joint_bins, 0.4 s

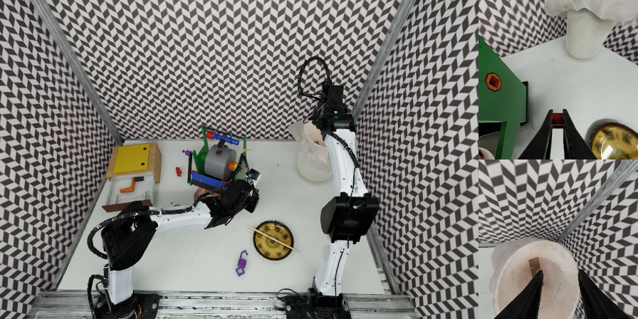R joints -2 116 128 -44 23 -16, 556 -392 337, 75 -43 -50, -21 -88 43, 50. L joints -54 113 74 7 -16 -10, 364 -112 125, 69 -50 -52, -58 -81 1, 15. Camera -103 -68 887, 63 2 -78, 1 -100 -1

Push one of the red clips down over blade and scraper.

128 128 128 128 128 128 138 129 89 147 60 114 111 0
